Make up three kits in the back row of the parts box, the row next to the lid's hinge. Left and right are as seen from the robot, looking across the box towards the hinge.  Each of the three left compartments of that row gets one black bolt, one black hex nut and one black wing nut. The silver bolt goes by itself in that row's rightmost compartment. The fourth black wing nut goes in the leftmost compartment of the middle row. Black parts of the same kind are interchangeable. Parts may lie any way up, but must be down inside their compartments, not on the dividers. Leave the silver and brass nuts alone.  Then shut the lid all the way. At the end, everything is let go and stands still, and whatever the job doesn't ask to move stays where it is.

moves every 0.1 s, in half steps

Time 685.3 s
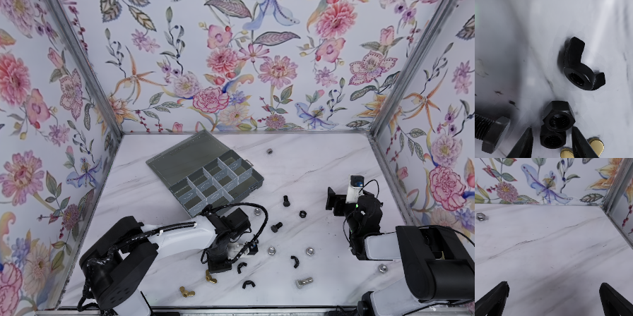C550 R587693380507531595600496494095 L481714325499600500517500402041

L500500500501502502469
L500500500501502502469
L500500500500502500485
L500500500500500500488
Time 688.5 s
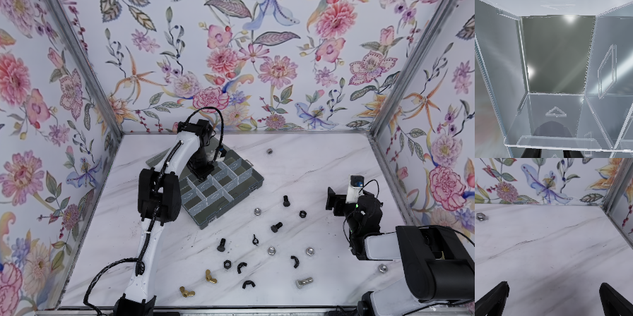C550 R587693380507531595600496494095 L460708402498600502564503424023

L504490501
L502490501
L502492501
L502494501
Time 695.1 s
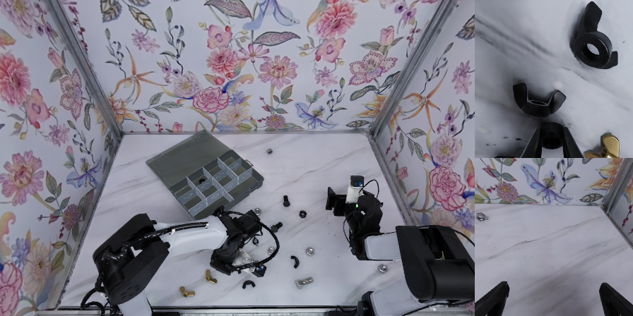C550 R587693380507531595600496494095 L488714324499600501457500410023

L498500501500500500488
L498500501500500500488
L500500500500500500488
L484464490495500506490
L470430482491502513490
L474376504498506509490
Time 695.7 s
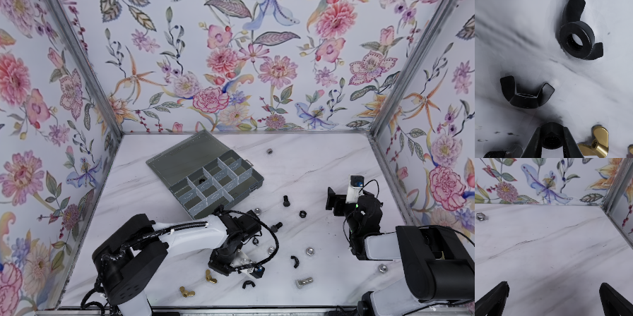C550 R587693380507531595600496494095 L486711323495600498457496410023

L489332534510510499490
L500328590528514488490
L496348625537518483490
L483398653540520486490
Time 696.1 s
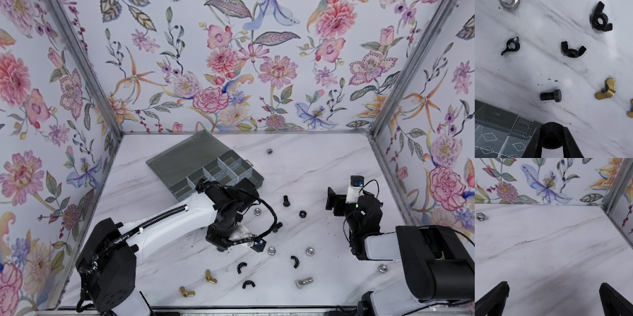C550 R587693380507531595600496494095 L487688337503599511455511411023

L483430672544522487490
L483456680543522489490
L489472687541522490490
L491476686537522491490
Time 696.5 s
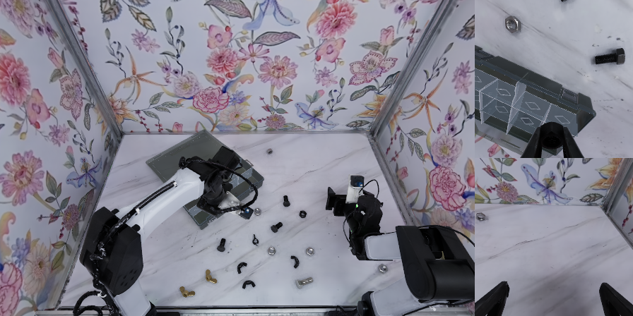C550 R587693380507531595600496494095 L480684363507596526452526416023

L491474686535520492490
L489474685529520493490
L489478681524520495490
L488502670511518497490
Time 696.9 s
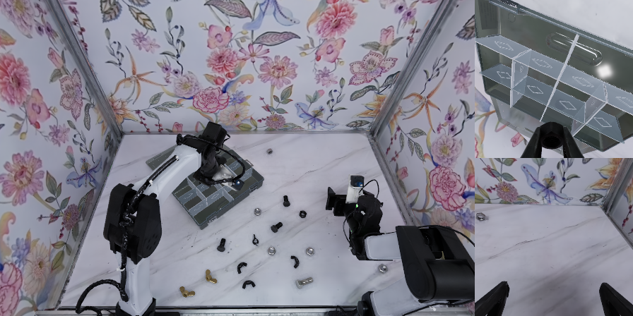C550 R587693380507531595600496494095 L476685392508593535449534421023

L487526658504516499490
L492556621494514500490
L497576589488510502490
L504570547487508500490
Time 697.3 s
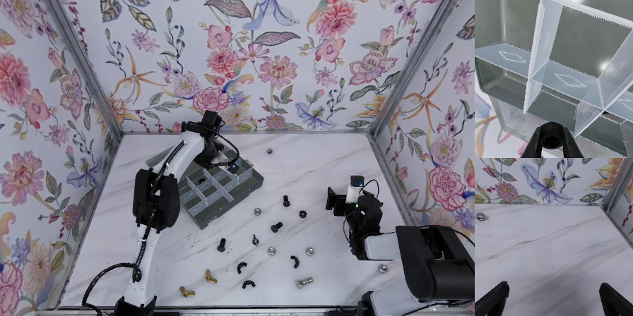C550 R587693380507531595600496494095 L472698413506595531447530421023

L509554529493506498490
L509530508493506498490
L511512507497506497490
L512498511499504496490
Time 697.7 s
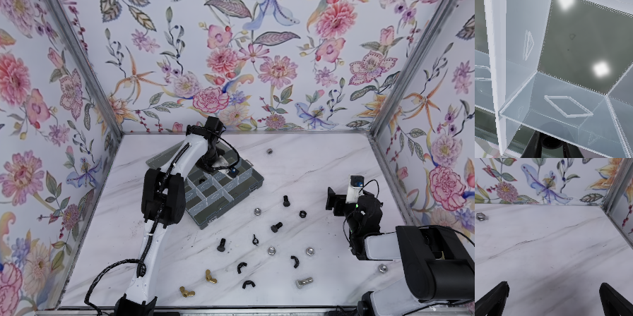C550 R587693380507531595600496494095 L472707414505597525446523419023

L512494511499504496490
L512490511501504496490
L511488507501504496490
L509488503501504496490
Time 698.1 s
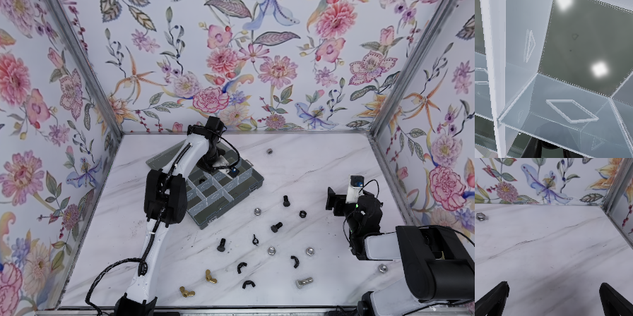C550 R587693380507531595600496494095 L472708414504597524445522419023

L510486505503504495490
L511486507503504495490
L511486507503504495490
L511486507503504495490
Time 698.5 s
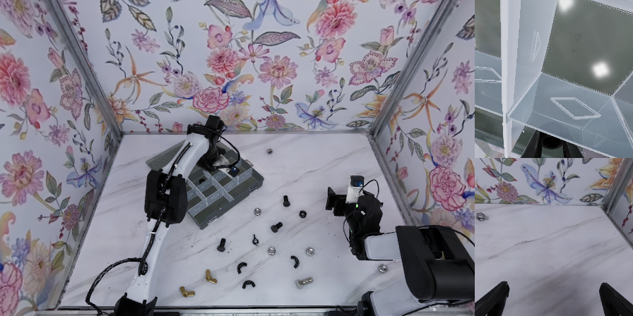C550 R587693380507531595600496494095 L473707415506597524445523420023

L507492502
hold
hold
hold
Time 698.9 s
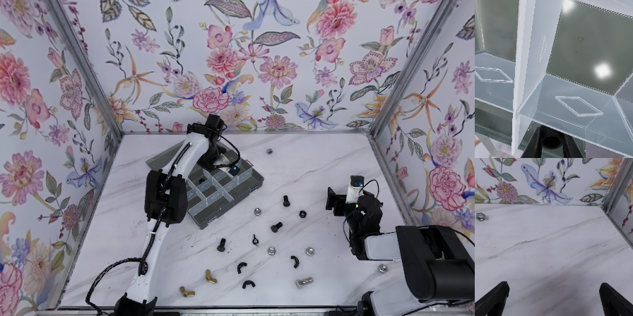C550 R587693380507531595600496494095 L474706415507597524444524421023

hold
R504524478471500507494 L498500501500500500514
R509548453443498511494 L498500501500500500511
R523530437424502517486 L502472506510498497508
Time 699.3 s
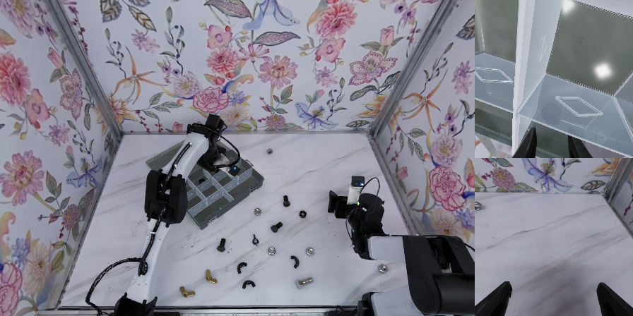C550 R589695377507543590600496493087 L474706415507597524444524421033

R531512428415504521489 L503446510517496495500
R531512416403506525483 L511390501528490489500
R530524397395508525489 L518322497541484484500
R526530384389508527483 L538294468544472479500
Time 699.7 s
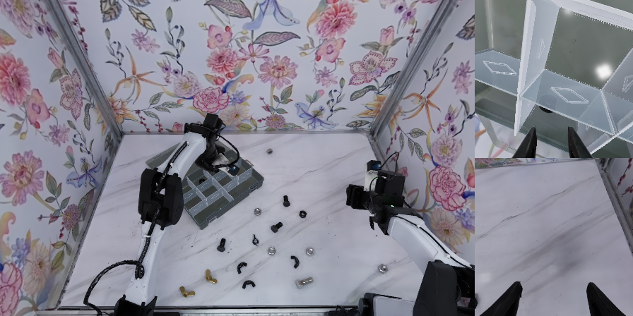C550 R598687372508571570599501487066 L474698412509595530448530420033

R523526376387510526489 L561300438541464475500
R523518380390510524483 L580364399522456477500
R522506385396510521489 L588422376506452479500
R522498414419508516488 L585468366490448482500
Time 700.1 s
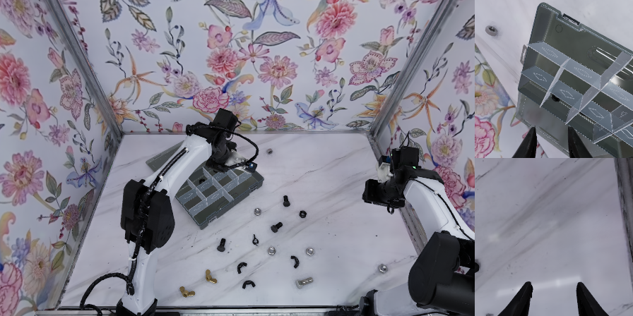C550 R604686364505594533597503478046 L488678394513591539462541417033

R523492445443508511493 L580488361483444486500
R510498455461504508500 L573486359480442489500
R501502460473500506500 L569482354476442490500
R495504462481498506500 L569478352473440493500
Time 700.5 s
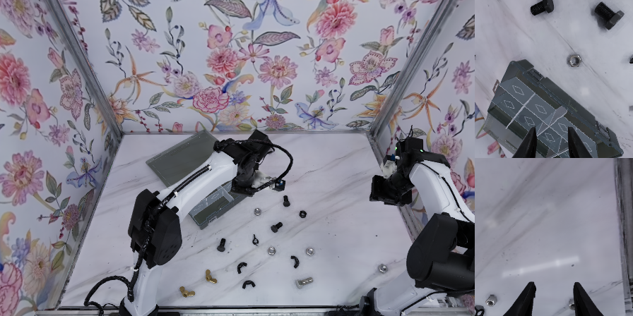C550 R607684361503598519597502475041 L503679374511595530478532408033

R495504468485498505500 L569478354471440494500
R496502474487498504500 L576488364472440496500
R495502476489498503500 L582518369468442499500
R497502482490498503500 L581552372468444503500
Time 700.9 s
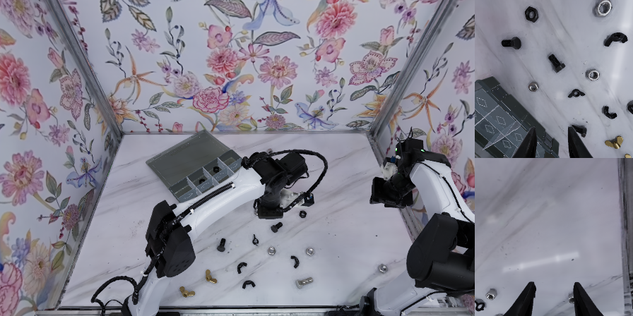C550 R607685359502599516597502475041 L519677351509598519499519402033

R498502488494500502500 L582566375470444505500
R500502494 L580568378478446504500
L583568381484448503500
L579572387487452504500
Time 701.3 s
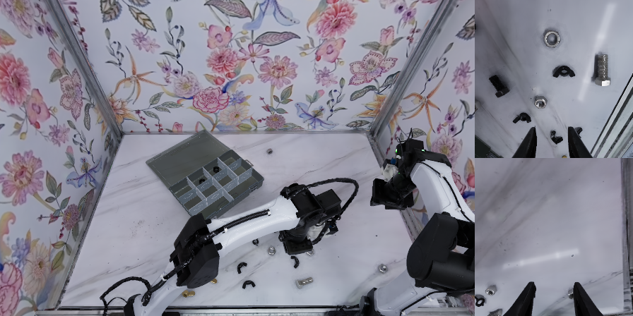C550 R607685357501599513597502475041 L535691327502600505519505402033

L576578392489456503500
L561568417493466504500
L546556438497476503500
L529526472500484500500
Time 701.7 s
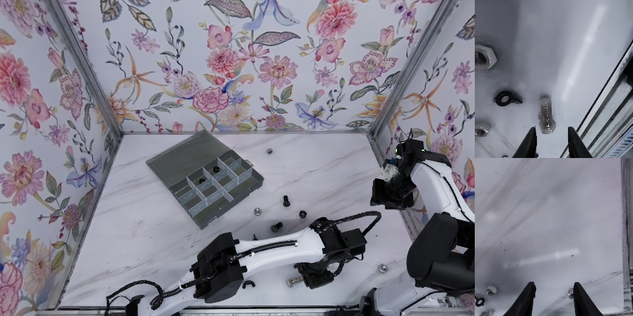C550 R607685357501599513597502475041 L544703310498600499529500404033

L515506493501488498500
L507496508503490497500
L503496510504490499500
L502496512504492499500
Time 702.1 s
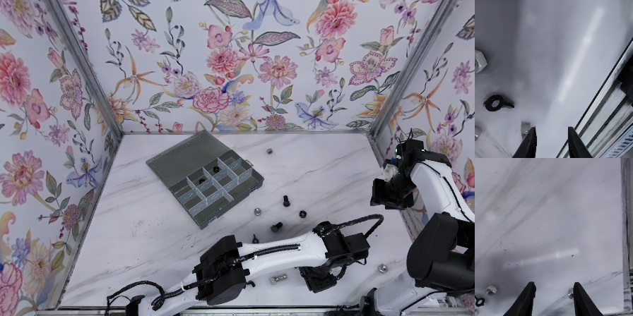C550 R607685357501599513597502475041 L546703309499600499532499405033

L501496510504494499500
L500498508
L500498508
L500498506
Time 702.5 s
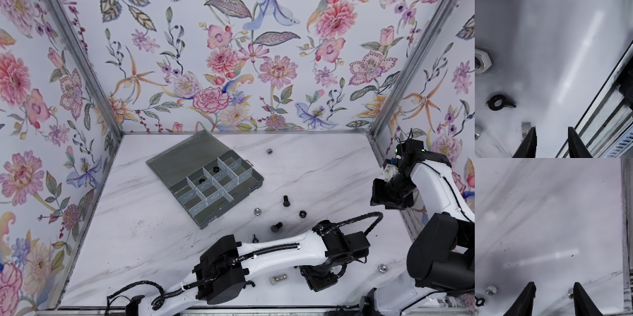C550 R607685357501599513597502475041 L546702310500600499534499406033

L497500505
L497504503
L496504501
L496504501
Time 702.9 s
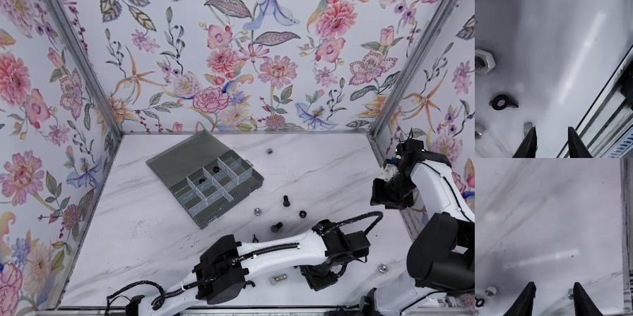C550 R607685357501599513597502475041 L546702311500600500534500406033

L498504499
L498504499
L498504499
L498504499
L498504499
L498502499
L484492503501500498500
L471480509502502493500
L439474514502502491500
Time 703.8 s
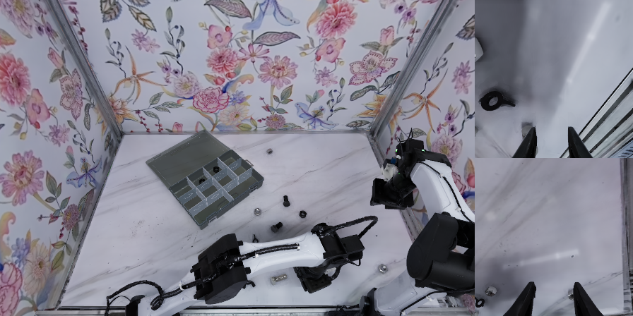C550 R607685357501599513597502475041 L540707310494600499535501406033

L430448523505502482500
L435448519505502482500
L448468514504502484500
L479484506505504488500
